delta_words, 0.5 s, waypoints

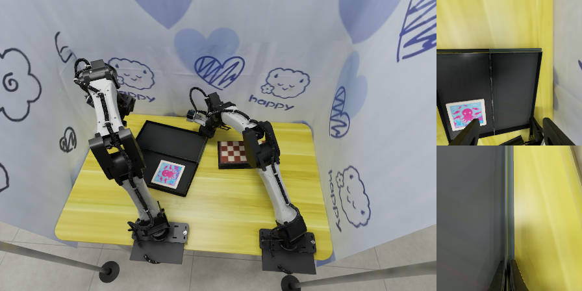R -66 871 645, -53 84 13, 27 2 96, 6. L -333 668 564, -2 97 25, 24 -24 94, 63. Camera 889, 2 83 55, 100 -2 0

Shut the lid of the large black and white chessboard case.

R right 1 down 1 away 2 tipaway 1 tipright 1 close 6 L right 1 cw 1 open 1
